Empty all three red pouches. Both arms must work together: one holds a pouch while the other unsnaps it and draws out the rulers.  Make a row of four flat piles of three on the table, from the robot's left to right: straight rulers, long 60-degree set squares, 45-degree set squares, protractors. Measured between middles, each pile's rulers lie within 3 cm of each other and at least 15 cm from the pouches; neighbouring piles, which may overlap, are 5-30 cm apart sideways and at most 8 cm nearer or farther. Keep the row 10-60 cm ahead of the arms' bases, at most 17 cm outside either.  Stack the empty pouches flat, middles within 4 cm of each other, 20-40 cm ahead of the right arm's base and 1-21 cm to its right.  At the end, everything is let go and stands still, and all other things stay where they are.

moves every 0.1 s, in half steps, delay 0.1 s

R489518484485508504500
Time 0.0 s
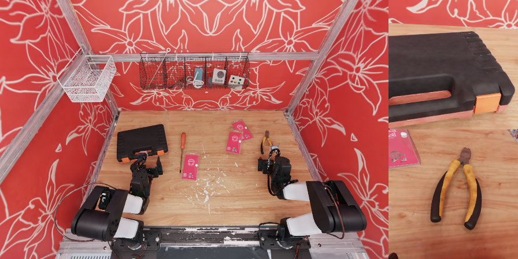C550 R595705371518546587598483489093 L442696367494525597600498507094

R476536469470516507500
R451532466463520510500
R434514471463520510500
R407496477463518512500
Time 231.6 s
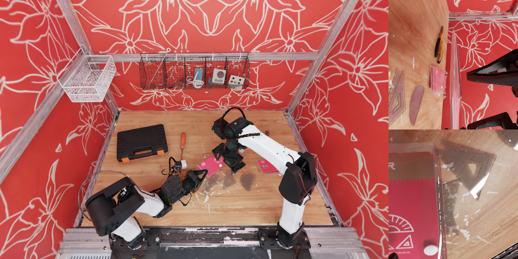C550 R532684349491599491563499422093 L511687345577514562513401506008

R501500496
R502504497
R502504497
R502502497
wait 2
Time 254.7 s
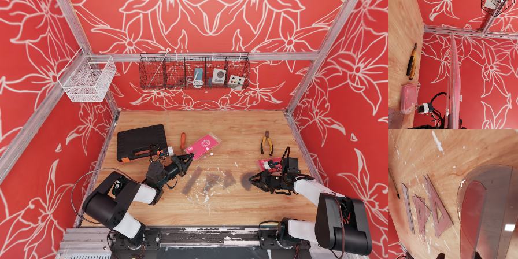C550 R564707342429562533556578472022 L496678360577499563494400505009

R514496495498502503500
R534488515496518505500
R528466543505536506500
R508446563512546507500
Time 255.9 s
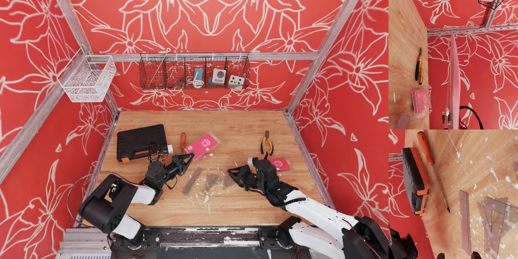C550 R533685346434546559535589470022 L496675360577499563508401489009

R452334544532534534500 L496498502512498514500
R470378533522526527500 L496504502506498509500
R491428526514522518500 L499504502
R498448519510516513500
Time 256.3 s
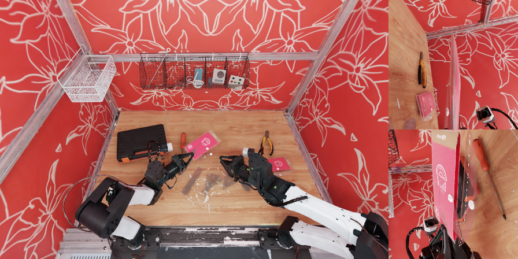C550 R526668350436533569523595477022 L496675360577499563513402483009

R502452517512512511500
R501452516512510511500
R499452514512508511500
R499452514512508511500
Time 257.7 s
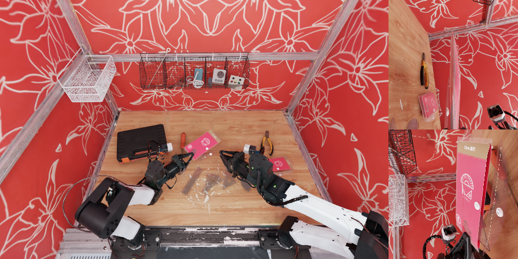C550 R526661352438524575515597481022 L496675360577500564514402483009

R449486524528506526500
R433546522518504516500
R439586514506502505500
R454582508502500501500
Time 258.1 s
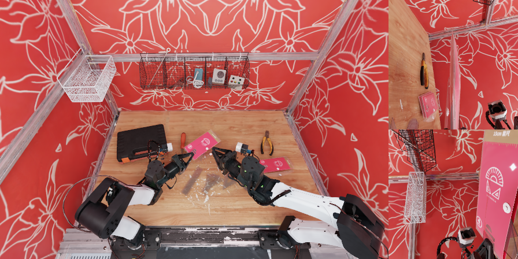C550 R514666356437513576508599490022 L496675360577500564514402483009

R481526506507502508500
R495490504510502513500
R502498501508502509500
R502524501
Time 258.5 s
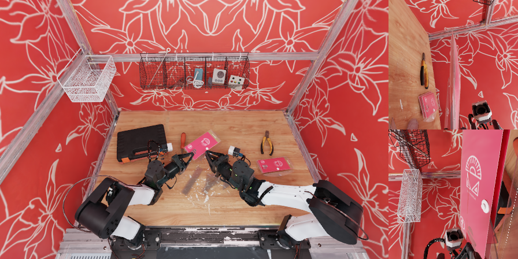C550 R511666357436506577503600495022 L496675360577500564514402483009

R502560501496502495500
R503582500491500488500
R506566499493502490500
R508544499493502492500
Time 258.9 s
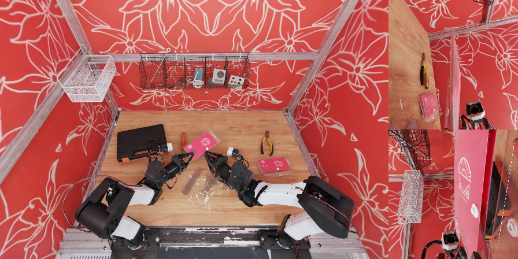C550 R510672358437508577505600493022 L496675360577500564514402483009

R503526500496502495500
R496524499496502495500
R488524496496502495500
R482520494496502495500
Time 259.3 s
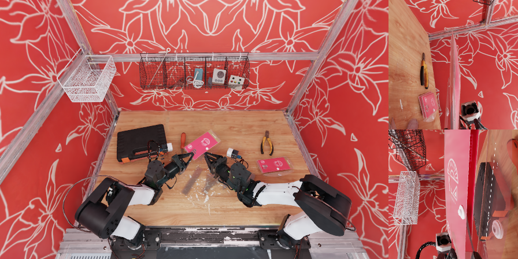C550 R510674357437509577505600493022 L496675360577500564514402483009

R479512492
R477510490498500499500
R486516495
R496522499496500495500
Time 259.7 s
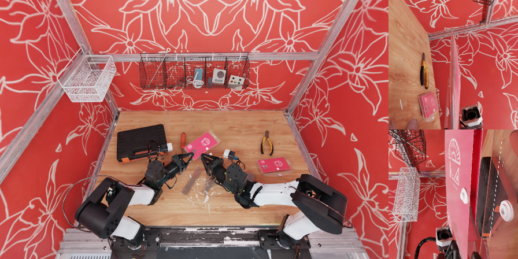C550 R506673356437508577504600493022 L496675360577500564514402483009

R502518501
R502518501
R502518501
R502518501
R502518501
R502518501
R502516501
R502514501
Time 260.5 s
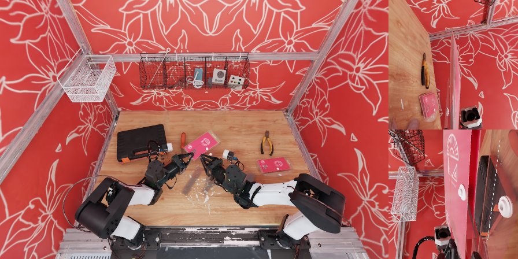C550 R506673356437508577505600493022 L496676360577501564515402484009

R502512501 L500494500
R502512501 L500494500
R503510500 L500494500
R501510498 L500494500
R501510498 L500492500
R503510500 L500492500
R503510500 L500494500
R503508500 L500494500
R501508498 L500494500
R501508498 L500494500
R501508498 L500494500
R503508500 L500494500
R503508500 L500494500
R501508498 L498496503486500482500
R501508498 L498498503469500464500
R501508498 L499512502462500461500
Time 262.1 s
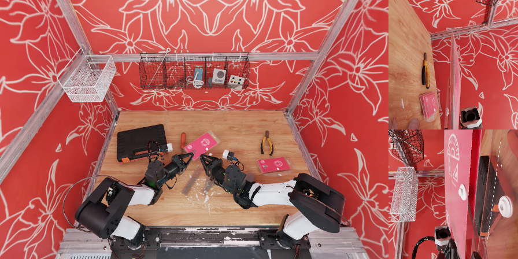C550 R506674356437509577505600493022 L496676360576502564512402488009

R501508498 L498524499461500466500
R500506497 L497518498475500476500
R500504497 L498510496485500484500
L498504496492500491500
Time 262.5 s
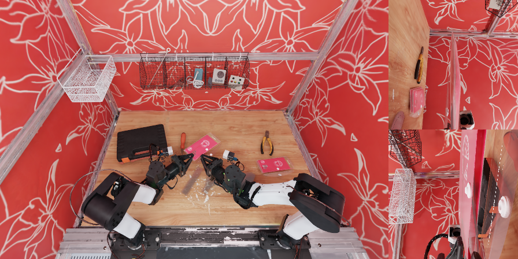C550 R506675356438510578506599492022 L496679361576502565499400504009

L498500496495500494500
L498500496496500495500
L498500496
L498500496
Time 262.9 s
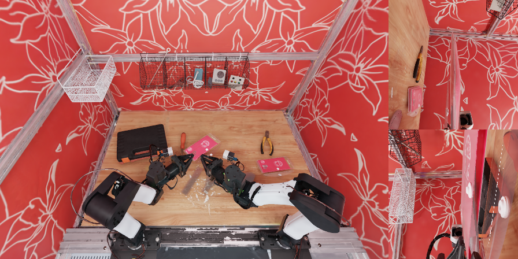C550 R506675356437510577506599492022 L496680361576502565497400506009

hold
hold
hold
R500504500502500501495
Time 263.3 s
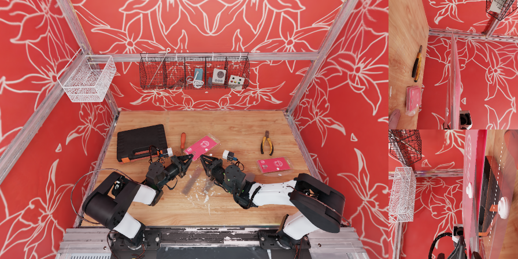C550 R506674356437510577506600492022 L495680360576501565496400507009

R499504502503500502495
R500514503502500501490
R499524504498502499492 L500504500
R502558501488500486493 L499500502495500496500
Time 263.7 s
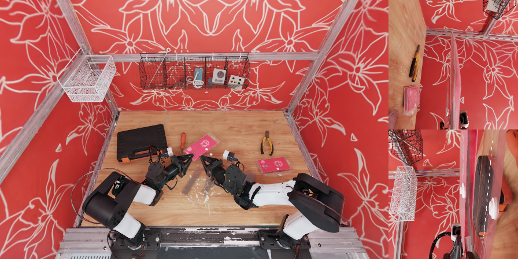C550 R506675355437509577505600493011 L495679360576500565495400506009

R504588495475500474495 L499492502493500490500
R508580493465500466495 L499500502481500478500
R510570490456500459500 L500504500472498471500
R514558488450500457500 L501498498468498463500
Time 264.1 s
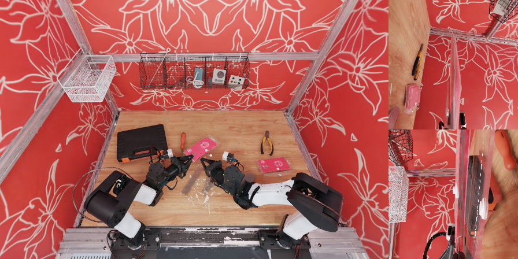C550 R506679355438520576513598485000 L495683360576504565491402517009

R516546485448500456500 L503490500468498459500
R508524493455500466505 L504502498469498464500
R498500503463502472500 L505514496469498472500
R502506501472502481500 L504508495479498482500
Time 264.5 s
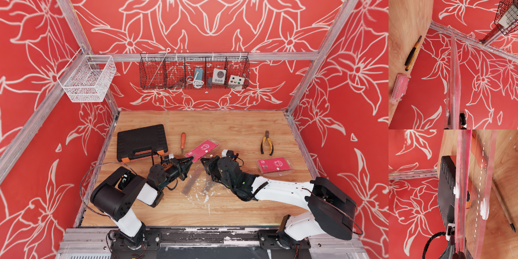C550 R506679356443543570528590468000 L496685360576502565475409532009

R506510499481504488500 L502502497488498489500
R514512488488504493500 L498508499491498496500
R519502482491504496500 L499506502494498498500
R530496473491504496500 L496502505
